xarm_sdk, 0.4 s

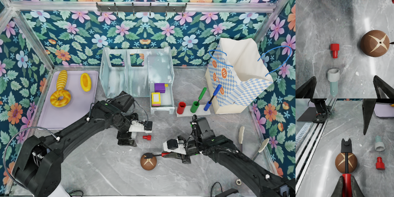R 186 -88 111, -9 85 -52, 100 9 -2, 14. L 272 40 103, -7 -45 -89, -99 12 2, 91. Camera -5 -2 853, 53 -1 -85, 0 -100 1
right.set_servo_cartesian([186.1, -87.6, 110.9, -177.9, -58.6, 93.5])
right.set_gripper_position(132)
left.set_servo_cartesian([272.1, 40.1, 102.9, 178.9, -27.2, -96.2])
left.set_gripper_position(837)

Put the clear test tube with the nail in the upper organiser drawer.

right.set_servo_cartesian([185.9, -87.7, 114.4, -179.3, -58.9, 94.9])
right.set_gripper_position(0)
left.set_servo_cartesian([309.8, 78.8, 66.6, 180.6, 5.7, -96.9])
left.set_gripper_position(850)
